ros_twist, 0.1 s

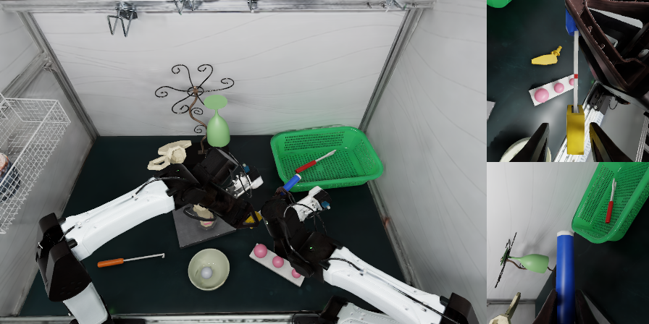R 286 -173 248, 95 -7 -30, -29 -48 -83, 18. L 220 -84 227, -4 -67 -74, -69 -52 50, 46. Camera -140 -65 878, 65 0 -76, -1 -100 0

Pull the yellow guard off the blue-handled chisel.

right_twist: {linear: {x: 0.000, y: 0.000, z: 0.000}, angular: {x: 0.00, y: 0.00, z: 0.00}}
right_gripper: {position: 0.000}
left_twist: {linear: {x: 0.000, y: 0.000, z: 0.000}, angular: {x: 0.00, y: 0.00, z: 0.00}}
left_gripper: {position: 0.046}
